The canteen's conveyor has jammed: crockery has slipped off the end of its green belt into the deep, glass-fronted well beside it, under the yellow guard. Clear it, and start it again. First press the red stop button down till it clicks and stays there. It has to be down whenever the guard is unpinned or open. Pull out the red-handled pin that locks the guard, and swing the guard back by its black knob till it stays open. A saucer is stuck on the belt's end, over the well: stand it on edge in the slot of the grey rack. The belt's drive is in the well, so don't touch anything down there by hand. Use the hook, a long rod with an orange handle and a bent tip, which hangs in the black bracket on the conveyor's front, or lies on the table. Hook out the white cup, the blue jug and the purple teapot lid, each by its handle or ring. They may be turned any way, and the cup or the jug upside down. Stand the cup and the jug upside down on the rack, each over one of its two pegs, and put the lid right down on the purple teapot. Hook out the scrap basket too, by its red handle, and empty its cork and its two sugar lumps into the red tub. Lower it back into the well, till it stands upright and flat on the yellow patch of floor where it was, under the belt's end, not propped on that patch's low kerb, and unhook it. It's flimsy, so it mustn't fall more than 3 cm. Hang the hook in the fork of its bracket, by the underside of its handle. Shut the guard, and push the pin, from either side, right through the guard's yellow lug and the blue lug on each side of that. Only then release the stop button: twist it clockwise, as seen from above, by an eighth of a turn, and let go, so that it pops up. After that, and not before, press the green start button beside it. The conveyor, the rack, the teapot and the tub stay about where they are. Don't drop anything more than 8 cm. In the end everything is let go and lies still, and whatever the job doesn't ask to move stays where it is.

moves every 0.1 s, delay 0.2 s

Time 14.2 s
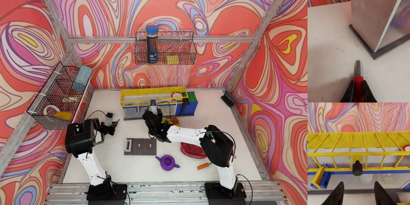C550 R499674384497526597600496504045 L437725384540551576590495456015

L497498511504500501500
L497498511504500501500
L497498510504500501500
L497498510504500501526
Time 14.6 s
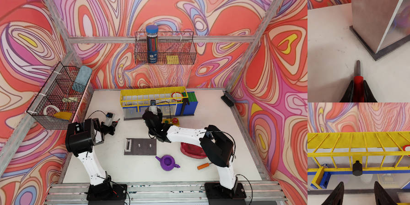C550 R499674384497526597600496504045 L437725384540550577589496455016

L497498508503499501526
L498496506503499500515
L498496505
L499496504
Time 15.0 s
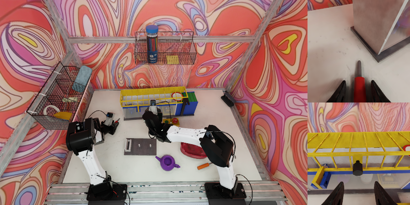C550 R499674384496526596600496505045 L436725386540549577590497456040

L499496503
L500497502
L500498501
hold
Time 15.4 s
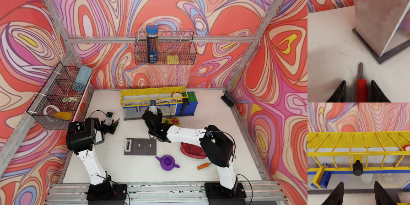C550 R499674384496526596600496505045 L436725387539548578590498456040

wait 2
R500502511
R499505522
R498507531500500500495
R497508538500500500495
R499505530501501501495
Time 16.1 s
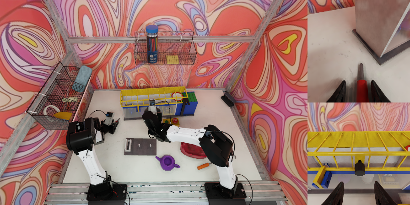C550 R497675385495527596600496506044 L436725387539548579590498456040

R499501518
R498498509501500502495
R499496507501500502495
R499495507502500502495
